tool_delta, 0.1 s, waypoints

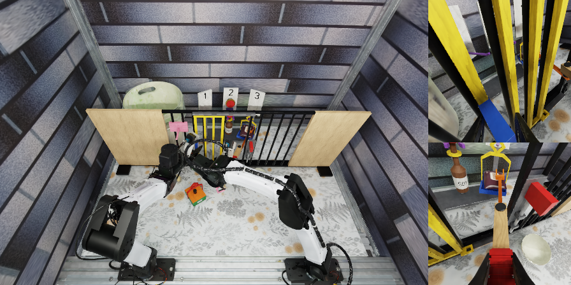R 90 720 505, 44 46 77, 90 -15 -42, 23. L -65 682 552, 51 20 84, 82 18 -54, 34. Camera 886, 1 77 64, 100 -1 0

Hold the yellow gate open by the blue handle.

R496509469507500496477 L498489491506499502498
